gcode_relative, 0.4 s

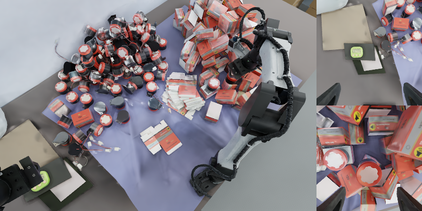R 273 -533 161, 24 -12 -96, -7 -99 10, 77. L 278 279 299, 46 1 -89, 0 -100 -2, 94. Camera 54 0 800, 37 -23 -90, -53 -85 0

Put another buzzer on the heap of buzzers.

T1 G91 G1 X13.2 Y-4.6 Z-37.4 A3.0 B0.5 C0.1 S76.4
T2 G91 G1 X0.0 Y0.0 Z0.0 A0.0 B0.0 C0.0 S94.0
